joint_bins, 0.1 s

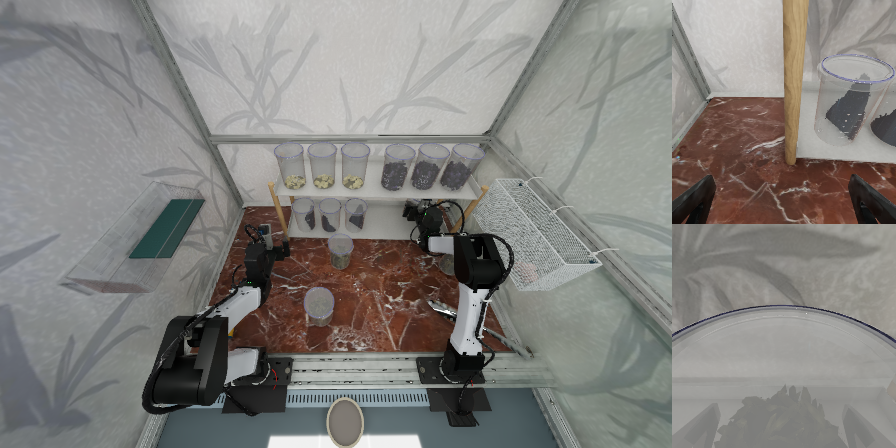R joints -1 128 74 49 1 0, 618 -313 145, 100 -3 -8, -3 -100 -1, 87. L joints -2 77 28 35 -4 -1, 402 300 170, 97 4 -26, 4 -100 0, 93. Camera -53 61 802, 64 0 -77, -1 -100 0

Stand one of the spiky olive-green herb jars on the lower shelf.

127 132 138 123 127 128 126 128 128 128 128 128 128 255
